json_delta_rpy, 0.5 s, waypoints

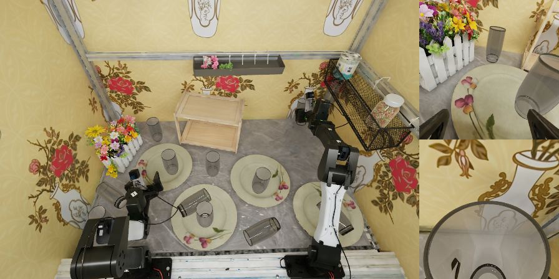R 686 -432 131, 90 -4 -44, 1 -99 11, 65. L 327 331 104, 97 10 -22, 13 -98 14, 91. Camera -125 61 887, 64 0 -77, -2 -100 -1

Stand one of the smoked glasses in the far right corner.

{"right": {"position": {"x": 24.3, "y": -15.2, "z": -31.7}, "rotation": {"roll": 6.5, "pitch": -13.9, "yaw": -0.7}, "grip": 0.26}, "left": {"position": {"x": 0.1, "y": 0.0, "z": 0.1}}}
